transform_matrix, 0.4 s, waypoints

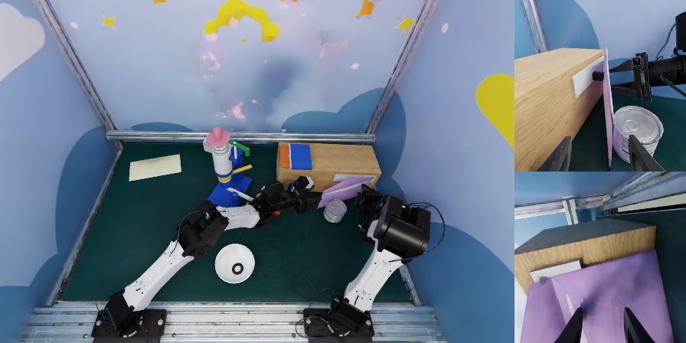R 437 -478 77, 96 -4 -27, -26 15 -95, 39. L 403 -282 104, 32 -95 -5, -95 -32 -2, 53. Camera -131 -47 880, 63 -2 -77, -1 -100 2
right matrix: -0.077 -0.259 0.963 0.437 -0.988 0.150 -0.039 -0.478 -0.135 -0.954 -0.268 0.077; gripper: 0.039
left matrix: -0.002 -0.948 0.317 0.403 -0.050 -0.317 -0.947 -0.282 0.999 -0.017 -0.047 0.104; gripper: 0.053

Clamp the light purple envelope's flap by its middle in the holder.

right matrix: -0.077 -0.246 0.966 0.437 -0.989 0.141 -0.043 -0.477 -0.126 -0.959 -0.254 0.080; gripper: 0.040
left matrix: 0.034 -0.942 0.335 0.402 -0.079 -0.336 -0.938 -0.310 0.996 0.006 -0.086 0.089; gripper: 0.047
